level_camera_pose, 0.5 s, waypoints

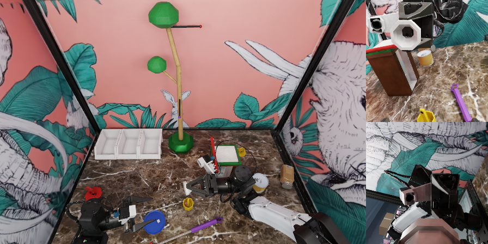R 14 623 289, -100 -4 -7, -6 96 26, 45. L -121 669 229, 97 5 25, 23 26 -94, 64. Camera 882, -1 71 70, 100 1 0
R503656322400496493494596526045 L470667307597505525523526406064

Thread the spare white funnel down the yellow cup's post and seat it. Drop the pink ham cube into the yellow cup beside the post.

R503656322400496493494597525000 L486658316596482520524527407064
